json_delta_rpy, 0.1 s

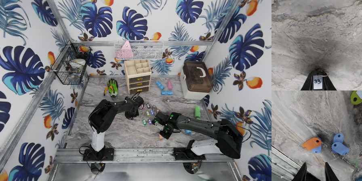R 122 -152 57, -1 -1 -100, 79 -62 0, 33. L 286 91 16, 16 7 -98, 22 -98 -3, 20. Camera -131 62 892, 62 -1 -79, -1 -100 0

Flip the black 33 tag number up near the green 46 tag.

{"right": {"grip": 0.35}, "left": {"grip": 0.14}}
